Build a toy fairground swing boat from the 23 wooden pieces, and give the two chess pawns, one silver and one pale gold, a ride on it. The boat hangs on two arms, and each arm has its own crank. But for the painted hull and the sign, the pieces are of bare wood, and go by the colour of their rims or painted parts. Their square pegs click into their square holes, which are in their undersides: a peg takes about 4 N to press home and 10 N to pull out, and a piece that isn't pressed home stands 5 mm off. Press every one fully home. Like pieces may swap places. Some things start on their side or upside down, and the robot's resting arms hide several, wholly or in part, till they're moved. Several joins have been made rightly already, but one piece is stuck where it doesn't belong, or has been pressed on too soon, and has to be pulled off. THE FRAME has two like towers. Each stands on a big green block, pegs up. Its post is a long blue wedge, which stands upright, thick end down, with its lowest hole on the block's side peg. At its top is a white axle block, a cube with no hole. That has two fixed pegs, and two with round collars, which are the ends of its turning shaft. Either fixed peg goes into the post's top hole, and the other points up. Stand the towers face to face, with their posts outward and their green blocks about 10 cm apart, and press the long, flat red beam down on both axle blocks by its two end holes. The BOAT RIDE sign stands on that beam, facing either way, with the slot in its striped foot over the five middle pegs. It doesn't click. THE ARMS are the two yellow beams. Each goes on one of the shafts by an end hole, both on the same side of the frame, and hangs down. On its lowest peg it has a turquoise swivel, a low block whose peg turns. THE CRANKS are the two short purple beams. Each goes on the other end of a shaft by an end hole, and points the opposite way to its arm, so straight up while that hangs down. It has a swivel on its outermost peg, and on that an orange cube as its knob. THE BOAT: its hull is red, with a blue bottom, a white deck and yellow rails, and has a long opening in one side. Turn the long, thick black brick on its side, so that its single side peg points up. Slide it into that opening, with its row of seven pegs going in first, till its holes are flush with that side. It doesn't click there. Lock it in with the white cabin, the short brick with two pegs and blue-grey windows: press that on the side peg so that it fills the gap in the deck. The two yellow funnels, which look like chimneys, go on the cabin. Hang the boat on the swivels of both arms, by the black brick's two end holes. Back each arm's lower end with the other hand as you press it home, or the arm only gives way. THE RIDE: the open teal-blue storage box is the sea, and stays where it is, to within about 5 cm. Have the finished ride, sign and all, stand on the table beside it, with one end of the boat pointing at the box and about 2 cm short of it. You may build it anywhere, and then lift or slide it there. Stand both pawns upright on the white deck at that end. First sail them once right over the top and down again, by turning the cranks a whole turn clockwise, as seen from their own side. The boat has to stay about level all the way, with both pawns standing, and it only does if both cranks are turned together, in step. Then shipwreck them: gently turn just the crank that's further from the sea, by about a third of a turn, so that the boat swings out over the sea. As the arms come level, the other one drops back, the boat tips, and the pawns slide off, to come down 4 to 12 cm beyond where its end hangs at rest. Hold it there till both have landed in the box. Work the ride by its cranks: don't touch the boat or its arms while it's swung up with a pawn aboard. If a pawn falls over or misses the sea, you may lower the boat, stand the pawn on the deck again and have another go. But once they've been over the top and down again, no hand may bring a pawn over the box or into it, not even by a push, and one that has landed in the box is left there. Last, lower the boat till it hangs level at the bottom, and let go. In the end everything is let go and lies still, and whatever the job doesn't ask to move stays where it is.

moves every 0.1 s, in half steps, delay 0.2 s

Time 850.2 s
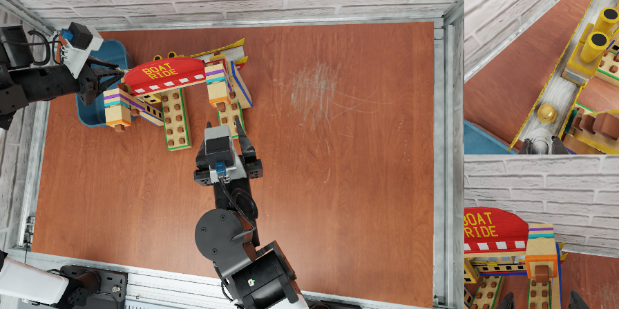C579 R481605276482517597598507517044 L418628312554571545563500423015

L500502500
L500506500
L500510500
L500510500
L500508502
L500508502
L502506502
L500508502
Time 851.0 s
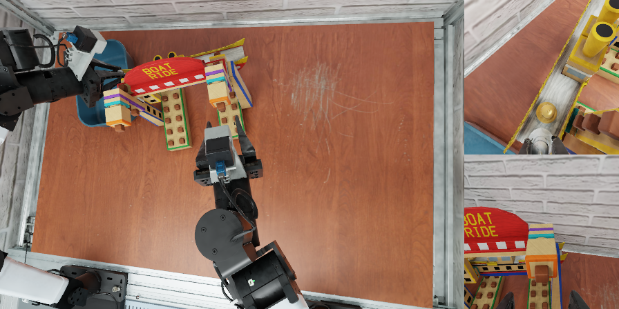C579 R481605276482517597598507517044 L418630312554572544563500423015

L500504502
L500504504
L500504504
L500504502
L500506502
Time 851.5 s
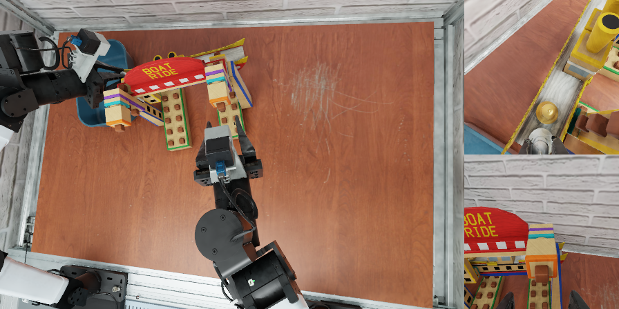C579 R481605276482517597598507517044 L418633312554572544563500423015

L500506502
L500504502
L500504502
L500506502
L500504502
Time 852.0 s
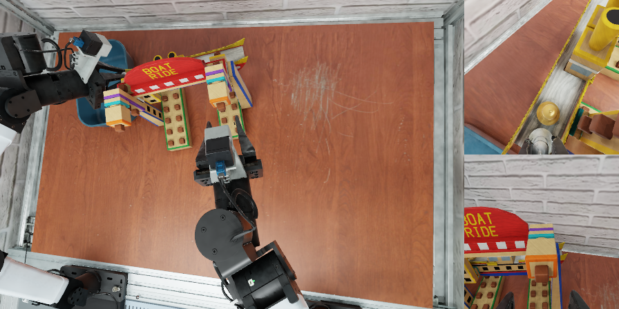C579 R481605276482517597598507517044 L418634312554571544563500423015

L500502502
L500504500
L500504500
hold
hold
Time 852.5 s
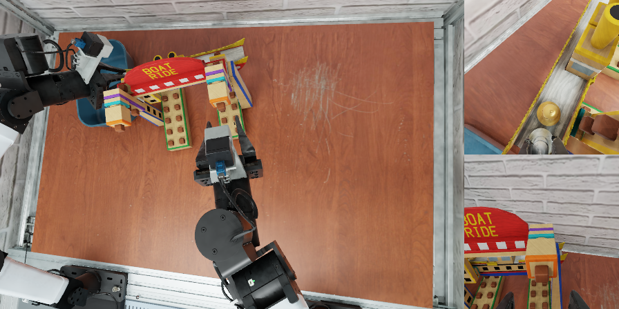C579 R481605276482517597598507517044 L418635312554571545563500423015

hold
L500500502
L502502502
L502504502
L502506502
L502506500
L500508500
L500506500
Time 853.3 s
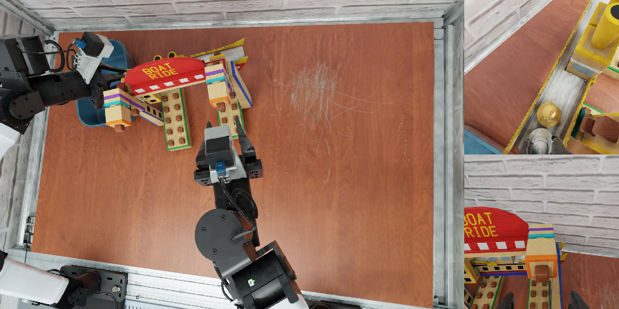C579 R481604276482517597598507517044 L419635312554571545563501423015

L500504500
L500504500
L500504500
L500504500
L500504500
L500504500
L500504500
L500504500
L500504500
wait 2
L500504500498500500516
L500502500498500500516
L500502500498500500514
hold
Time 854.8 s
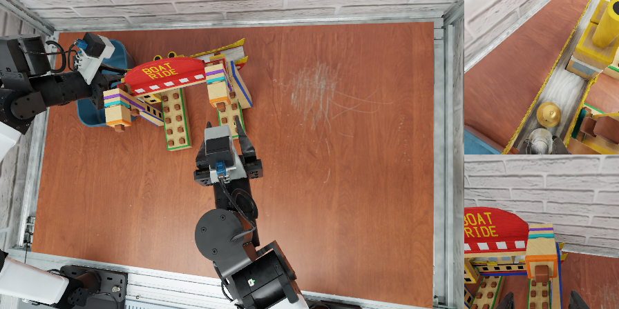C579 R481604276482517597598507517044 L419636312554571545563500423022

hold
L500494500
L500496500
L500496500
L500496500
L500496500
L500494500
L500494500
L500494500
L500494502
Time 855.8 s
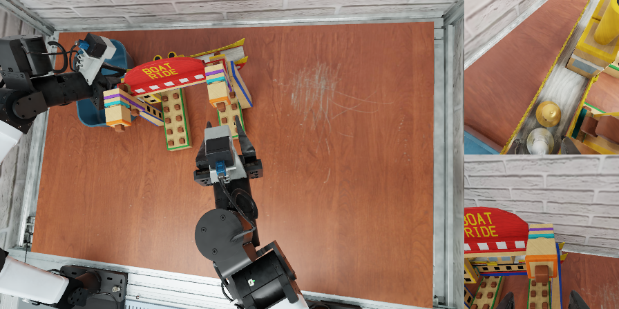C579 R481604276482517597598507517044 L419637312554572544563500423029

L500494502
L500494502
L500492502
L500494502
L500494502
L500492502
L500492502
L500494502
L500492502
L500492502
L500492502
L500494502
L500492502
L500492502
L500492502
L500492502
L500492504
L500494502
L500496502
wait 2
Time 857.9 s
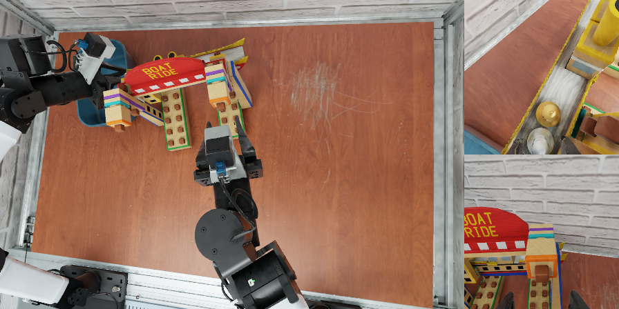C579 R481604276482517597598507517044 L419636312554572544563500423029

L494490496
L487480491
L477462481
L468444476
L466428474
L464414474510502499500
L470410476512504497500
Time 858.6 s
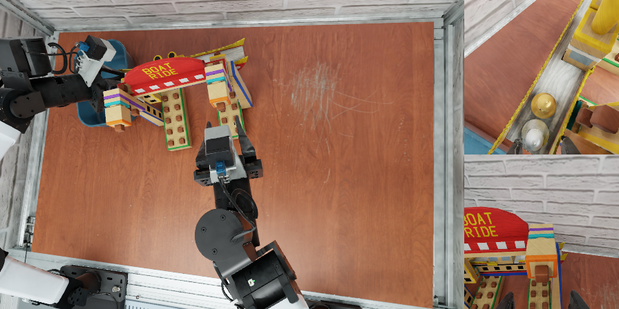C579 R481604276482517597598507517044 L417637310553574541564497423029

L476418475512504497500
L483434479510504497500
L485444479508504497500
L487450483508504497500
L489450485508504497500
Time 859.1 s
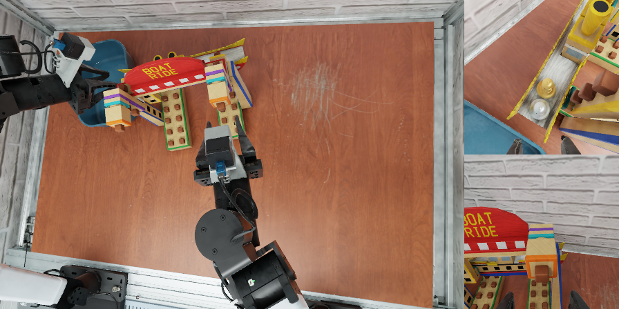C579 R481604276482517597598507517044 L413629307553574542564498424029

L489448489510504497500
L491446491512504497500
L491448491512504497500
L491450491512504497500
L493452490512504495500
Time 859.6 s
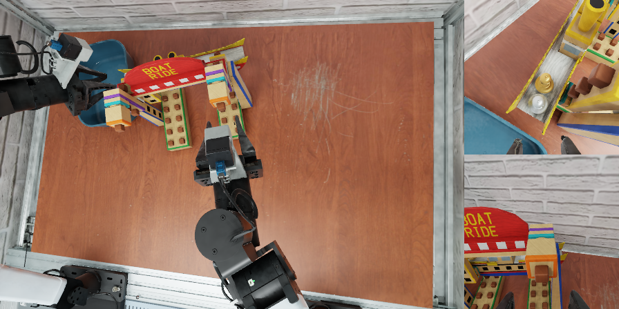C579 R481604276482517597598507517044 L412629306552575541564497423029

L493452492512502495500
L493452492512502495500
L493454492512502497500
L493456492510502497500
L493456492510502497500
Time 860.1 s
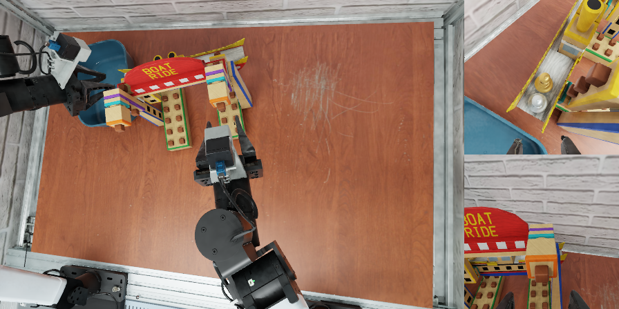C579 R481604276482517597598507517044 L412628306553574541564497423029

L493456492510502497500
L493456492510502497500
L494456494510502497500
L494460494510502497500
L496466496510502497500
L496472494508502497500
L496474494508502497500
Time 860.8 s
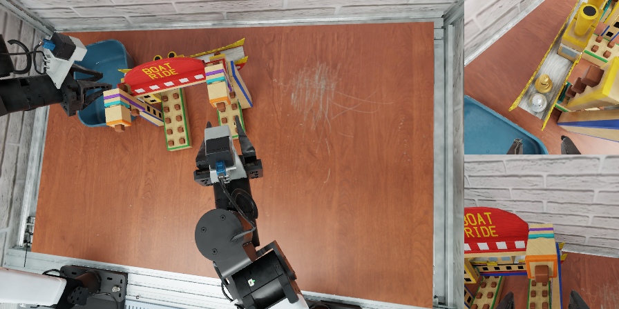C579 R481604276482517597598507517044 L411626306553574542564498423029

L496476496508502497500
L496476496506502498500
L496478496506502498500
L496478496506502498500
L496478496506502498500
L496478496506502498500
L496478496506502498500
L496478496506502498500
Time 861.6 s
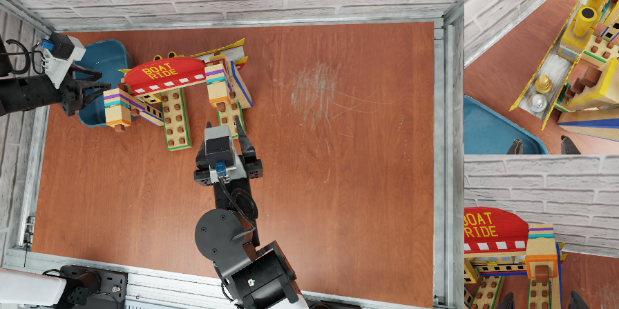C579 R481604276482517597598507517044 L411625306553573542564498423029

L500482496
L502492496
hold
L502504500
L502504500
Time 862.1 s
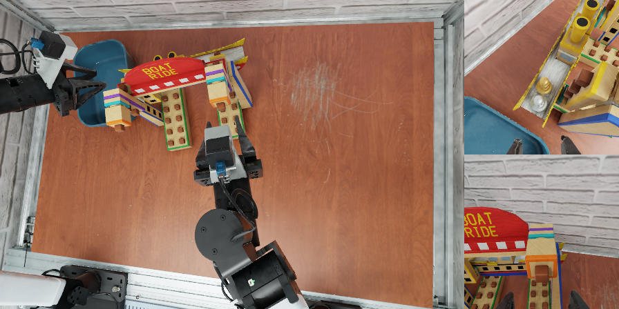C579 R481604276482517597598507517044 L411622305554572544563500423029

L499490488502500500531
L499476478502498500531
L499448452506488498517
L500430432510480495500
L503422418514470493500
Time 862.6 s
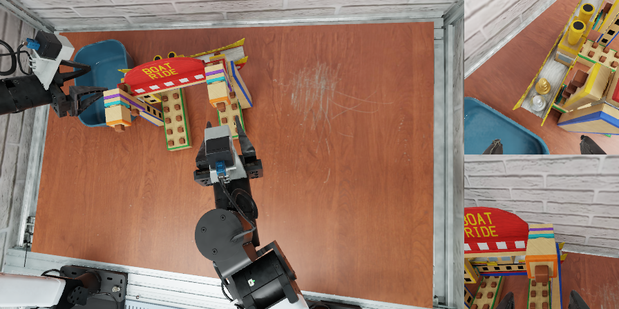C579 R481604276482517597598507517044 L411620304554571545563500423059

L507414421520462493500
L518424431521456491500
L518436441519452491500
L515454455519448489500
L510464463519444489500
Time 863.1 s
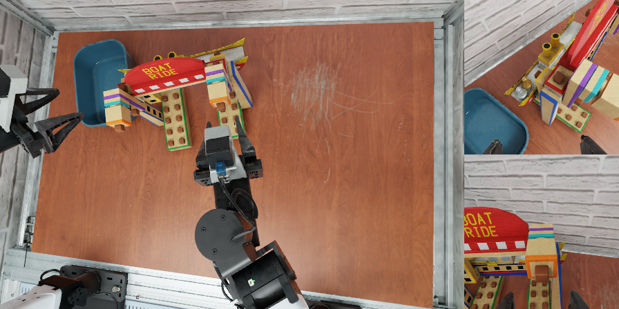C579 R481604276482517597598507517044 L412600284549561562574507434059

L510476471519442487500
L509478477521440487500
L509484485523438486500
L509490489525436486500
L510502495525434486500
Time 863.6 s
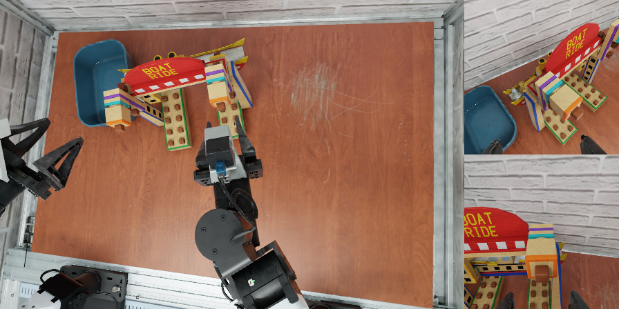C579 R481604276482517597598507517044 L420591271537550579588509453059

L508508499527434484500
L508518505529432484500
L511524509531432484500
L513532515529436484500
L513540519527442486500
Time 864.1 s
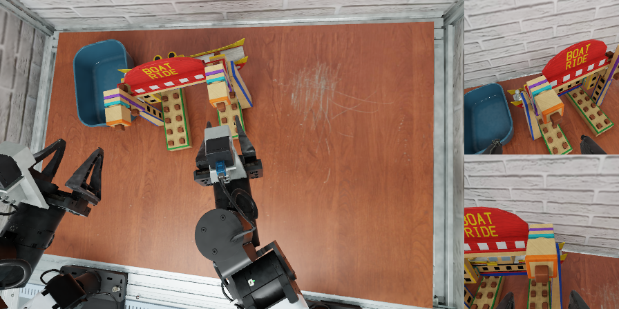C579 R481604276482517597598507517044 L428592265516536592597509479059

L499530516519454489500
L497526514517462489500
L499524512517468491500
L505532512514472493500
L509542509510478497500
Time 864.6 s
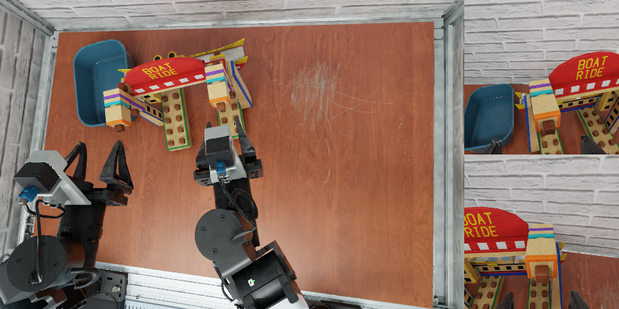C579 R481604276482517597598507517044 L432597267496525597600504503059

L507538508506480498500
L502536506506482498500
L502532504504486500500
L502532504504488500500
L502536504502488502500
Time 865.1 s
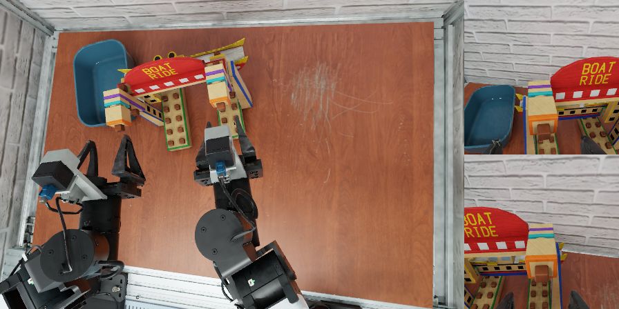C579 R481604276482517597598507517044 L433600269489521597599501511059

L504538504502488504500
L504540504502490504500
L502536502500490504500
L500532500500492504500
L500530500500492504500
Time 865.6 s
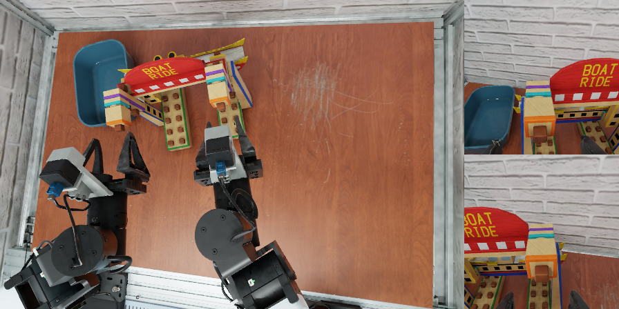C579 R481604276482517597598507517044 L434601270487519597599499513059

L500530498500492504500
L500530498500492506500
L500532498498492506500
L500532498498492506500
L500534498498492506500
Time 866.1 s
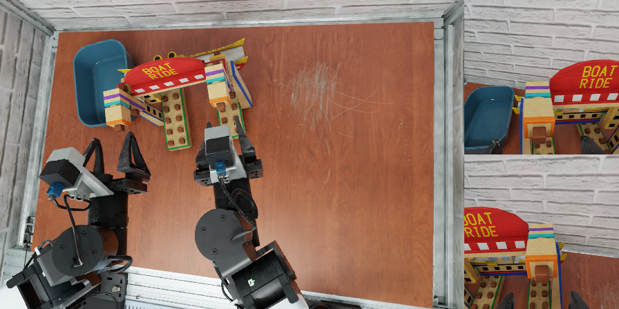C579 R481604276482517597598507517044 L434601270487518597599498514059

L500534498498492506500
L500532498498492506500
L500532498498492506500
L500532498498492506500
L500532498498492506500
L500532498498492506500
L500528498498494506500
L498516498
L496502498
hold
